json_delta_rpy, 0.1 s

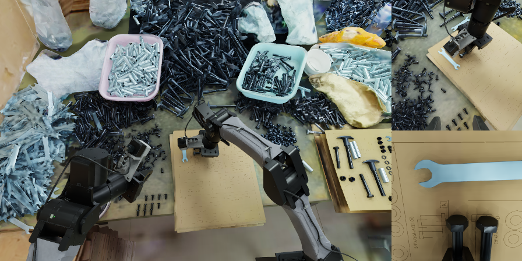R 407 -5 28, -1 23 -97, 100 -1 -1, 10. L 268 175 268, 55 -49 -68, -66 -75 0, 34. Camera 46 48 870, 48 -3 -88, -8 -100 -1

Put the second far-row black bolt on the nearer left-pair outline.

{"right": {"grip": 0.00}}
